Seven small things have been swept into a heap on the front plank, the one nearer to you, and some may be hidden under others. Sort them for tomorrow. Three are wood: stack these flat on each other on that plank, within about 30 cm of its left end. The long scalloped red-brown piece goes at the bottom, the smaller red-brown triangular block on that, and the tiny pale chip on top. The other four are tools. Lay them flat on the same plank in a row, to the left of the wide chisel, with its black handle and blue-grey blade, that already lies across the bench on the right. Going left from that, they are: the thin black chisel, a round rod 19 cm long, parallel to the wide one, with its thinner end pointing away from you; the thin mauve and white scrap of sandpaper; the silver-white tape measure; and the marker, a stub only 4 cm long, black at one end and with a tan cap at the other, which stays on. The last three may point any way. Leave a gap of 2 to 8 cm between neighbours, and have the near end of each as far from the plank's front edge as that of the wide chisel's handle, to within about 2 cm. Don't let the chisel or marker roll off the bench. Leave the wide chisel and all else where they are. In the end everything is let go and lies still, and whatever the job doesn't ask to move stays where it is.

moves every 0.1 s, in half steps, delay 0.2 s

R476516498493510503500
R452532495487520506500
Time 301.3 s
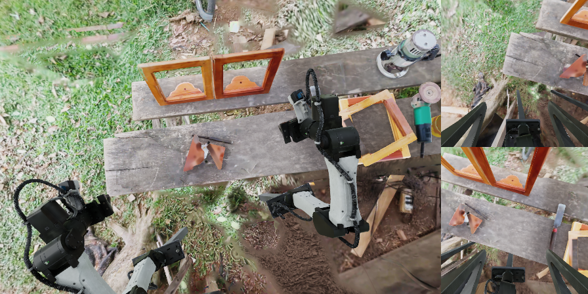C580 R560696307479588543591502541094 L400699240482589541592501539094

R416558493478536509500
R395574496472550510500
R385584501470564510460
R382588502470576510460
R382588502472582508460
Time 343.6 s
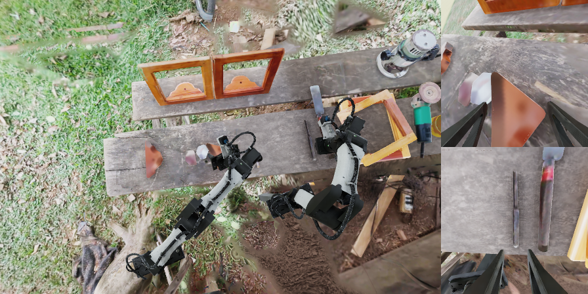C580 R605751298495598517599502515037 L498770296448565555583526548085

L502500498500500500487
L502482498500500500487
L502466498500500500487
L500450500
L500434500
L500436500
L500442502
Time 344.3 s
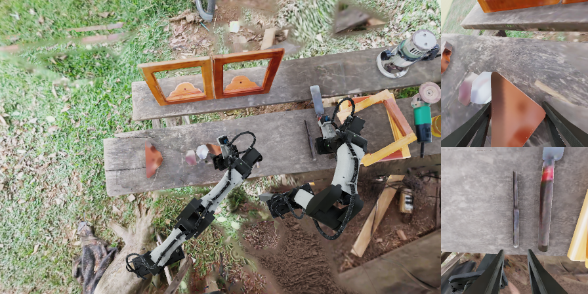C580 R605751298495598517599502515037 L498769296448566554584527548076

L498450500
L498452502
L499452504
L499452504
L501454504
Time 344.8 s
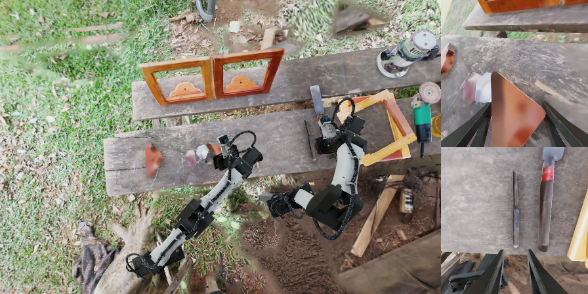C580 R605751298495598517599502515037 L498767296448567553583528548076

L499462504
L497468504
L497472504
L499476504
L499482504
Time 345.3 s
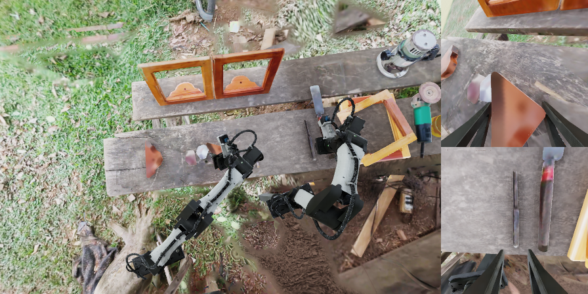C580 R605751298495598517599502515037 L498765296447567553583528548076

L499490504
hold
hold
hold
L500504500
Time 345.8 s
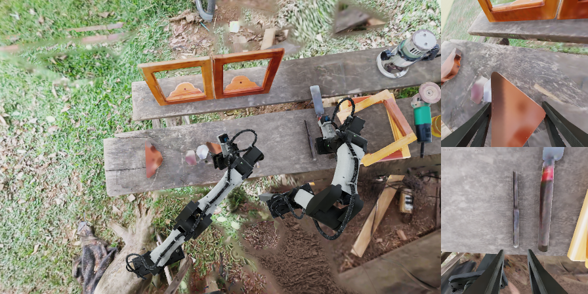C580 R605751298495598517599502515037 L498761296448566554583527548076

L500504500
L500504500
L500504500
L500504500
L500504500
L500504500
L474502496499496496490
L446498494499490492490
L405492487500484484490
L378482493504476474490
L363478495507472469490
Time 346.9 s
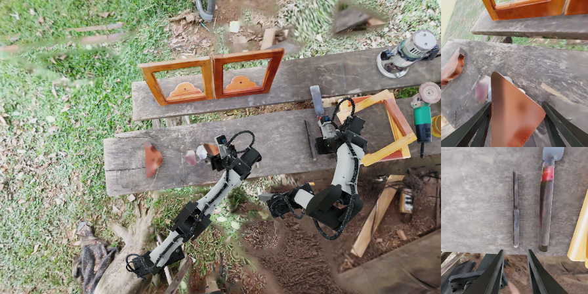C580 R605751298495598517599502515037 L493762294446566552582529549076

L367480498507470465490
L371490494507472465490
L374500491505474466490
L374502489503474468490
L374500491503474468490
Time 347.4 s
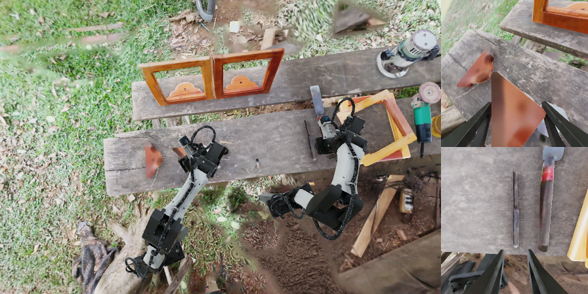C580 R605751298495598517599502515037 L461755290443571541572518567076

L376500491503476470490
L376502489503478470490
L400530493502484474490
L423556498501490478490
L465578507501500482490
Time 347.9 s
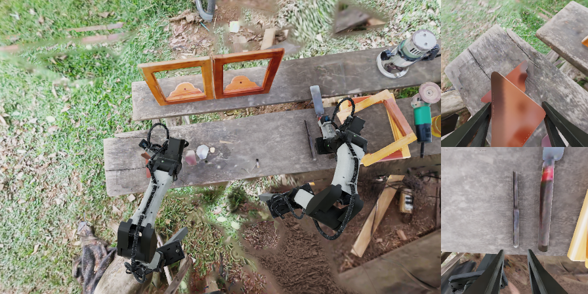C580 R605751298495598517599502515037 L430751287444578529555509583076

L492588515502506484490
L509582522504508486490
L513580520502508488490
L512568516500506490490
L511558510497506491490
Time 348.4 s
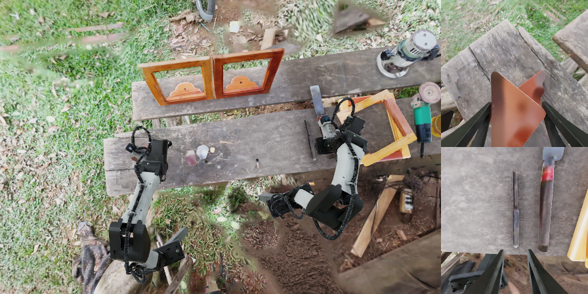C580 R605751298495598517599502515037 L420758285446580527551505586076

L509550507497506491490
L509550505495506491490
L510550502495506491490
L510550502493506491490
L508544499493504493490
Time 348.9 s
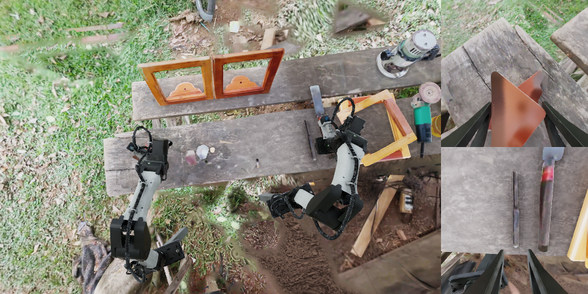C580 R605751298495598517599502515037 L421760287447579530552503586076

L506528503497502493490
L502510502
hold
hold
hold
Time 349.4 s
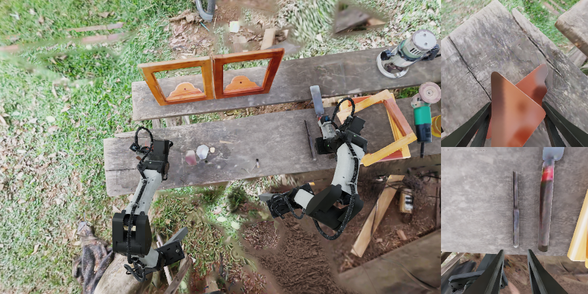C580 R605751298495598517599502515037 L422767287451582528553503584076

hold
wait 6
R472502498498502500500 L500496498500500502519
R446502498496504499500 L500496498500500502519
R402506493496510499500 L500498498500500502514
R375508485494516499500
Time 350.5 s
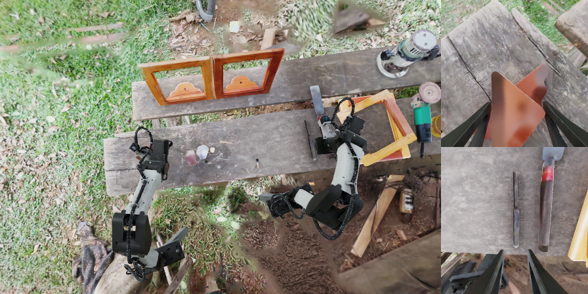C580 R603751299495598517599503515037 L422767287451582529553503584086

R360510477492524499500 L507470495
R360510478490530498500 L514444490
R362514475488536498500 L508402473498504500500
R367516471488540496500 L506360460500510498500
R370518474489542494500 L500340449501516496500
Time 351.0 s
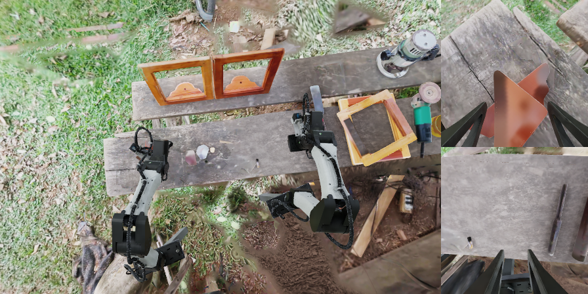C580 R574751300492599515599505516037 L422766286451583527553504584093

R369516482489542494500 L493344438497524495500
R369508494493542495527 L493382440491524495500
R366504500497542495527 L490414444487522494500
R366506500497540493515 L498452463487516494500
R365506497497538493500 L505474479491512493500
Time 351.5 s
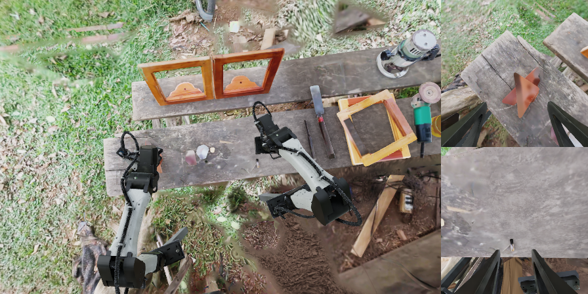C580 R542754296493600507600507504056 L420739277453582533560502580093

R367506496495536491500 L509482491495508493500
R370508492495534491500 L509482497499506494500
R372510489494532489500 L508480501501504494500
R375512485492530489500 L506478503503504494500
R383512484492528487500 L506480503503502496500
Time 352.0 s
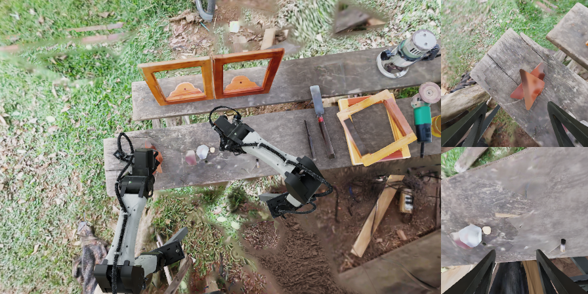C580 R508754297492600505599508489064 L420737273456584530564506576093

R394512482490528486500 L502486500
R422512480490524484500 L502492498
R447514478488520484500
R488514476491514482500
R514512478491508482500
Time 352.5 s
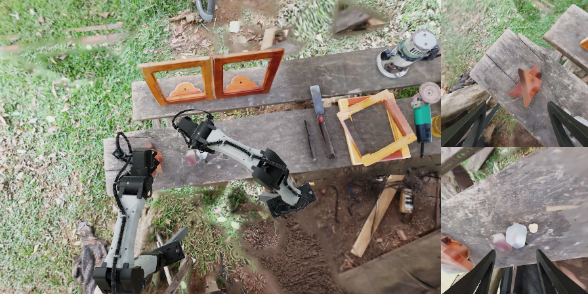C580 R479755298491600504597509476064 L421734273458585532565504576093

R528512478492506485500
R523510483494502487500
R518512487496502489500
R518512487496500489500
R516510488496500489500
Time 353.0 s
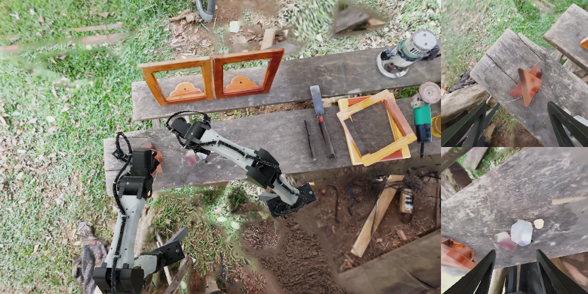C580 R477756296494600502596506471064 L421734273458585531565504576093

R512510490497500491500
R507510493499500494500
R502504498
hold
R501500504
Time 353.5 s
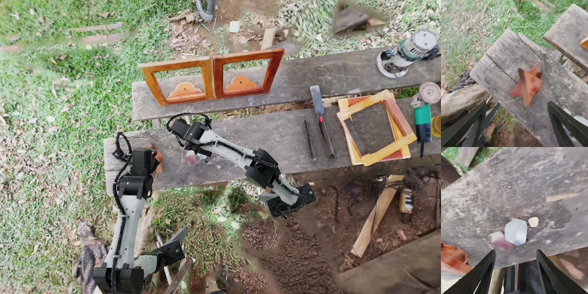C580 R479757294498600499596501471064 L421734273458585531565504576093

R501500504
R501500504
R501500504
R501500504
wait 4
R498520500
R494540499
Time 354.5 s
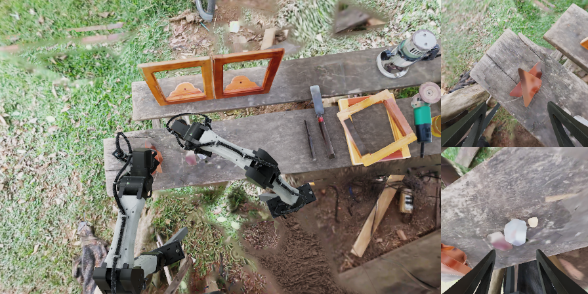C580 R479757295499600500596501471064 L421734273458585531565504576093

R494554499
R490558500
R488552502
R485546504503500507500
R485542504503500507500
R487542504503500507500
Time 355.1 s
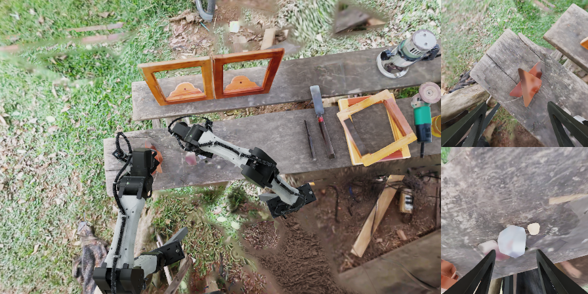C580 R480765294502600499596498471064 L421734273458585531565504576093

R488532502503500507500
R490520502
R488512502501500506500
R490508502
R492508501
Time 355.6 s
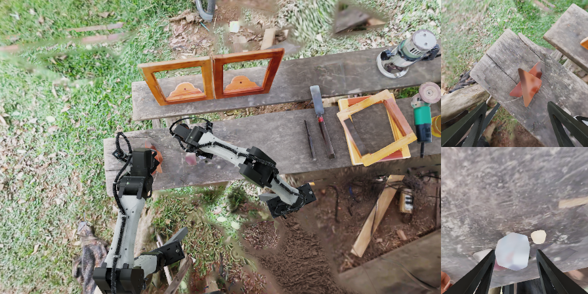C580 R480770294501600499596499471064 L421734273458585531565504576093

R492508501
R494508499
R496506499
R496504497
hold
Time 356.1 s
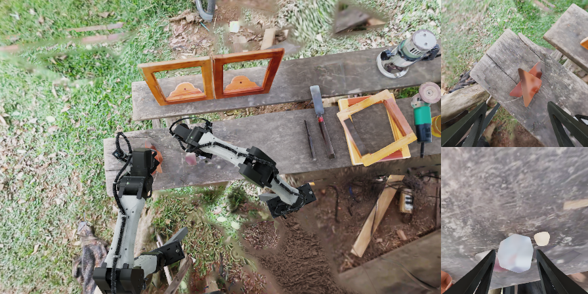C580 R479771295499600500596501471064 L421734273458585531565504576093

hold
hold
hold
R500500498498500500473
R500500498500500500473
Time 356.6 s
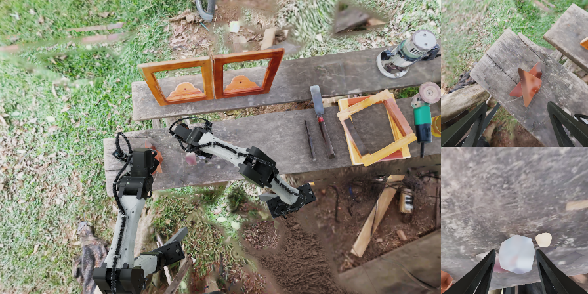C580 R479771295499600500596501471064 L421734273458585531565504576093

R500500498500500500485
R500500498500500500490
R500486498500500500490
R500470498500500500490
R500456498
R500442498
R498444500
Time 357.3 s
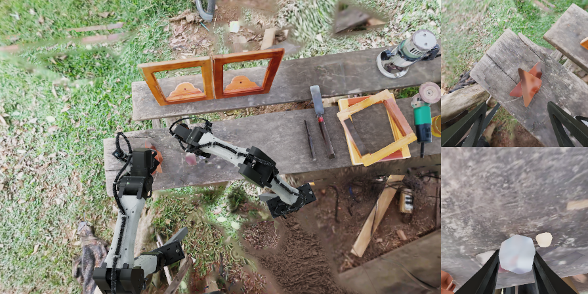C580 R479771295499600500596501470049 L421734273458585531565504576093

R496452499
R500462500
R500464498
R498464500
R498464500
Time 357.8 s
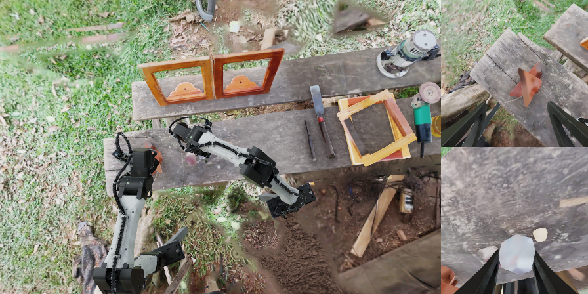C580 R479768294500600499596500470049 L421734273458585531565505576093

R496466501
R496472501
R496476501
R498480502
R496482501
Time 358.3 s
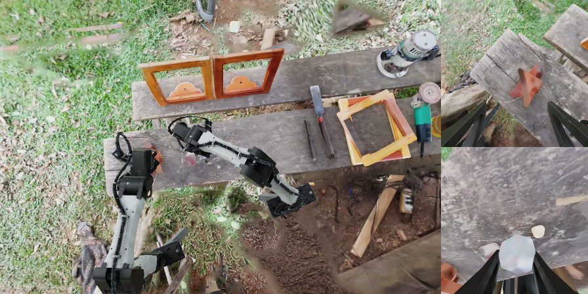C580 R479766294500600499596499470049 L421734273458585531565505576093

R495484503
R495486503
R496490501
R498496502
hold
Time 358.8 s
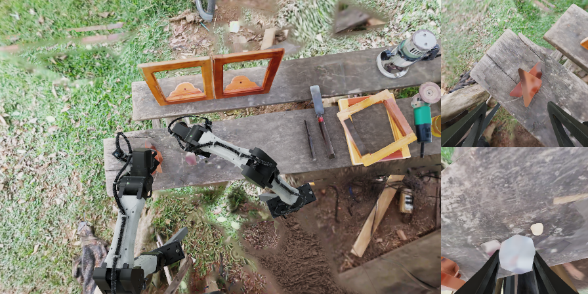C580 R479764294499600500596500470049 L421734273458585531565505576093

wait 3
R527502498500494500490
R555500496500490500490
R600502493500484500490
R624502497502478502490
R642504508501476504490
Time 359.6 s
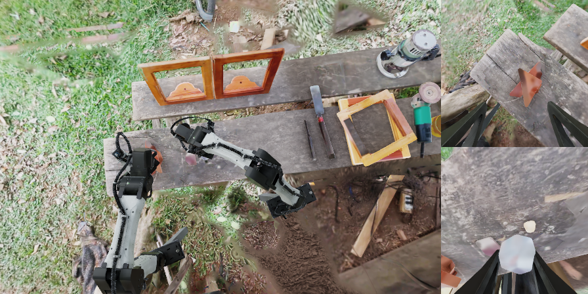C580 R484763292500600499596499473049 L421734273458585531565505576093

R646508514503472505490
R644512512503468505490
R645514506503466505490
R647516504503464505490
R649516503504464503490
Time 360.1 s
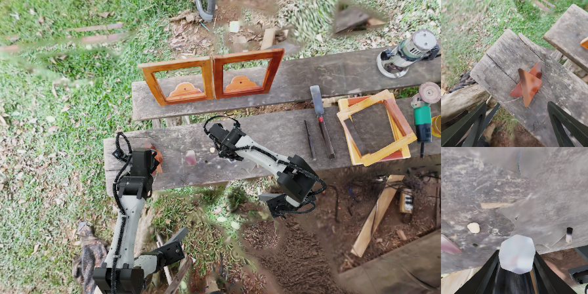C580 R515760289500600498599500483049 L421734273458585531565505576093

R652516499502462502490
R652516497502460500490
R645524494500460498490
R637532491498460498490
R595556490496464497490
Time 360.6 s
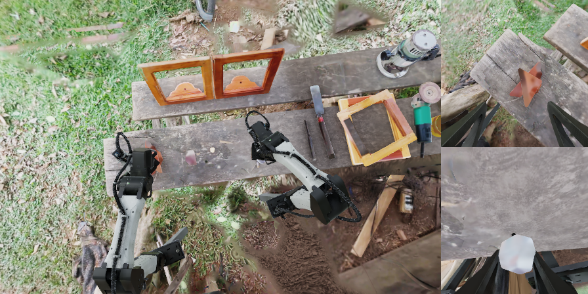C580 R546759288497600501600503497049 L421734273458585531565505576093

R558574493496470497490
R523574497498474498490
R507566507500482500490
R504550511500490500490
R505538507498494498490
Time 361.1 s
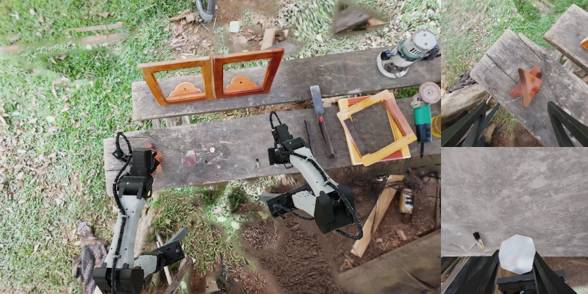C580 R561765285498600499599502510049 L421734273458585531565505576093

R508530503
R509530497
R511530496494498497490
R511530496494498497490
R511524496
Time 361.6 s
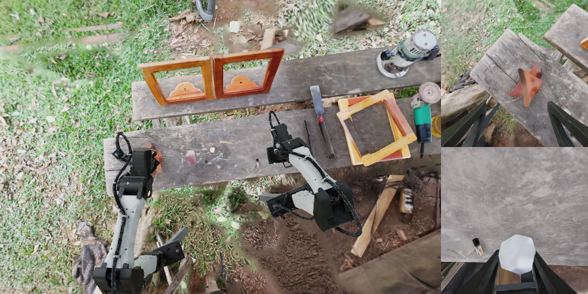C580 R561767287497600502599503513049 L421734273458585531565505576093

R506514499
R502506500
hold
hold
R503500496
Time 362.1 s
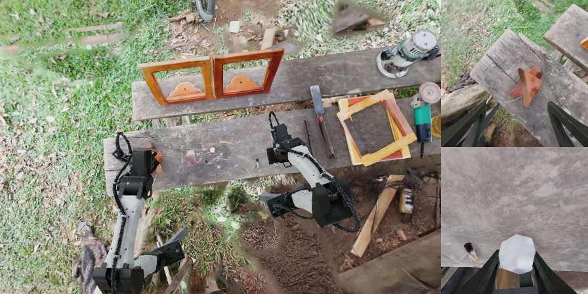C580 R562771287498600500599502514049 L421734273458585531565505576093

hold
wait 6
R502500498500500500521 L527510510494512499500
R502500498500500500521 L554520518486522498500
R502500498500500500515 L594536533477540494460
L627558542467556493460
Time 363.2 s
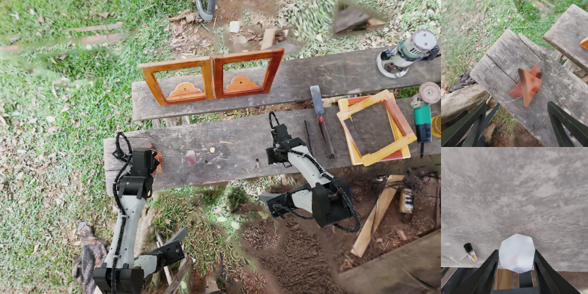C580 R562771287498600500599502514060 L421734274458585532566504575093

R500476498 L649582543457568491467
R500450498 L658590538453572489488
R500414500 L660588539455576487494
R497384508 L661586535458578485500
R497386506 L663588531460580486500
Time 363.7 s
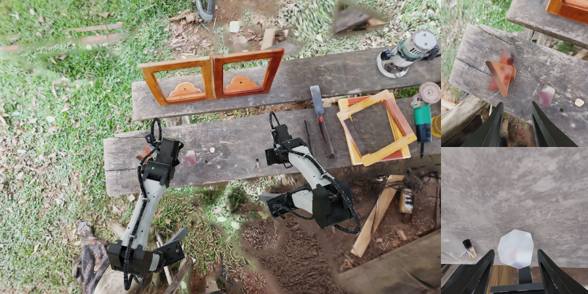C580 R562768286498600499599502513068 L446740284470590532587512548042

R501402492 L663588529462582484500
R505440483492500497500 L660590527464582484500
R505464483492500497500 L653590521468580483500
R502480488 L628582510472568486500
R500482498 L605574500474558488500
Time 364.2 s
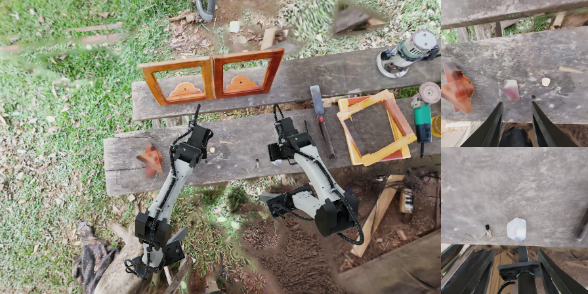C580 R562752288498600501599502514068 L476750295491596528600509501042

R497482504 L567560488477540492500
R497482506 L539552482479526495500
R497484508 L520548475480516497500
R497488504 L515548478483512495500
R498494502 L517550480483510495500
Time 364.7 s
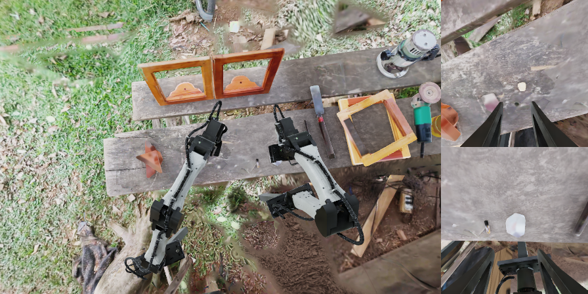C580 R562751286499600498599502513068 L489754299501597524597505476042

L517548480484508496500
L513546484486506498500
L508532487490504498500
L506516489494502499500
L503506492
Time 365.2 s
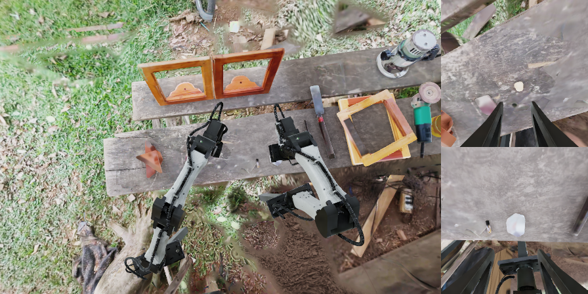C580 R562750287498600499599502513068 L491758298503598519596502473042

L501504494
L499504496
L497504495
L496502497
hold
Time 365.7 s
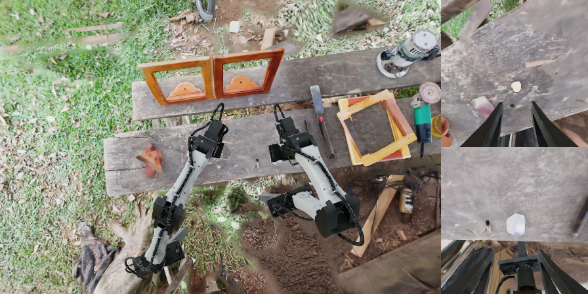C580 R562750287498600499599502513068 L492760296504598517596501471042

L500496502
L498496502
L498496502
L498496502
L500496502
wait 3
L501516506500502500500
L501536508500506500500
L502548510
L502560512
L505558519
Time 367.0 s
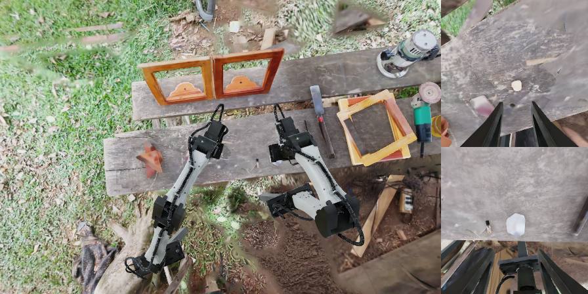C580 R562750287498600499599502513068 L491762295503599515596501471042

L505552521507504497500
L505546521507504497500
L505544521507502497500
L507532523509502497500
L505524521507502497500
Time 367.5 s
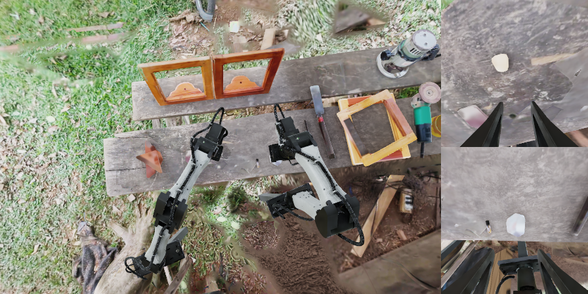C580 R562750287498600499599502513068 L491770294502599513595502470042

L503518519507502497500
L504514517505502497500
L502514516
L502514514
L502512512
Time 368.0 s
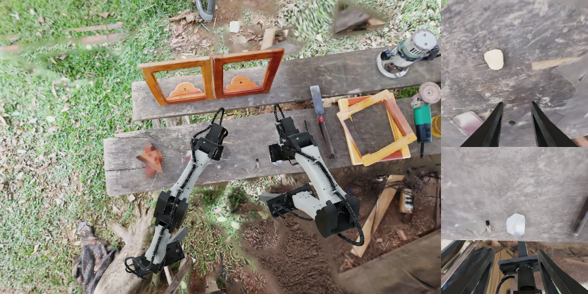C580 R562750287498600499599502513068 L491772295503599514595502470042

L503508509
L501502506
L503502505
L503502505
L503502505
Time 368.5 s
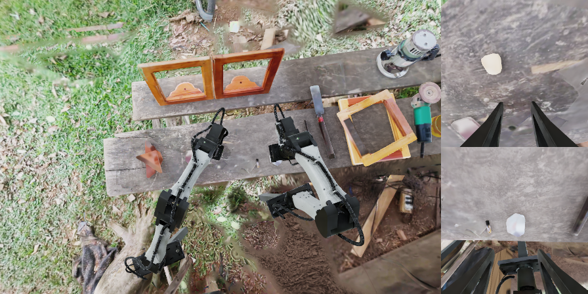C580 R562750287498600499599502513068 L492774296503599515595502468042

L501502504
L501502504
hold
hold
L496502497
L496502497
